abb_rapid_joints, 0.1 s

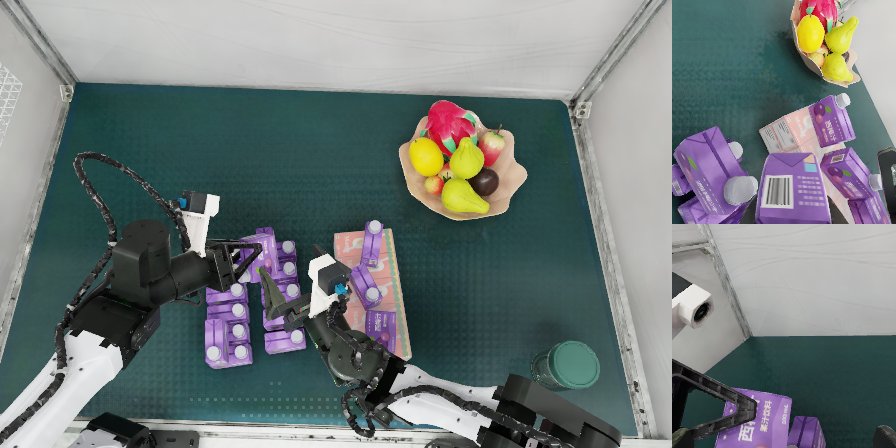R joints 62 94 34 62 31 15, 275 43 204, 85 52 4, 51 -81 -28, 88. L joints -17 67 39 -4 30 -28, 307 114 181, 55 -70 -45, -35 -69 63, 29. Camera 40 -20 907, 39 0 -92, 3 -100 2
T_ROB_R: MoveAbsJ [62.4,93.5,33.9,61.9,31.1,15.2], vmax, fine, tool0;
T_ROB_R: g_MoveTo 88.1;
T_ROB_L: MoveAbsJ [-17.2,66.9,38.9,-3.6,30.2,-28.1], vmax, fine, tool0;
T_ROB_L: g_MoveTo 28.9;

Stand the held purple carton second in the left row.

T_ROB_R: MoveAbsJ [64.7,90.9,31.7,57.7,36.3,15.5], vmax, fine, tool0;
T_ROB_R: g_MoveTo 88.5;
T_ROB_L: MoveAbsJ [-14.5,64.2,43.2,-19.7,27.6,-22.8], vmax, fine, tool0;
T_ROB_L: g_MoveTo 24.0;
